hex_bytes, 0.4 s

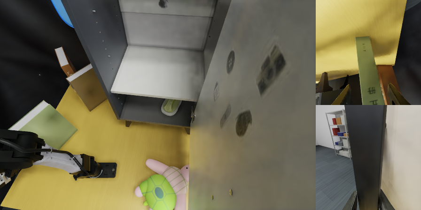R 147 346 16, -90 1 -44, -44 0 90, 28. L -590 700 202, 16 77 62, -89 -16 43, 51. Camera 834, -1 84 55, 100 2 0

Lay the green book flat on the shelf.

800800800800800800FFF8687E88B289776A7816E9
